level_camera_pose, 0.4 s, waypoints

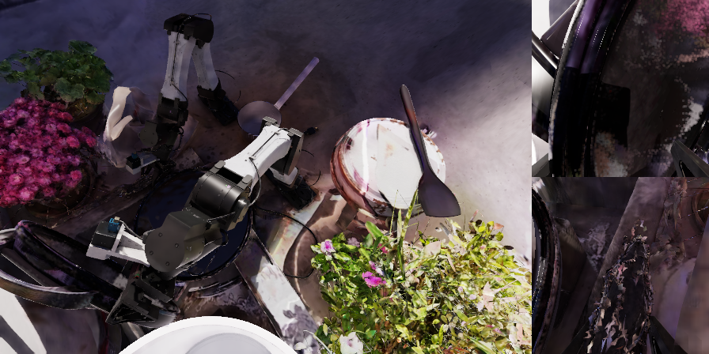R -379 849 419, -46 65 -61, -80 0 60, 48. L -239 521 44, -80 40 -45, -18 56 81, 95. Camera 943, 0 89 45, 100 0 0
R405712355454565439420500560048 L440630261420540455482556581095

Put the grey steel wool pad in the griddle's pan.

R409701357454567441420499561038
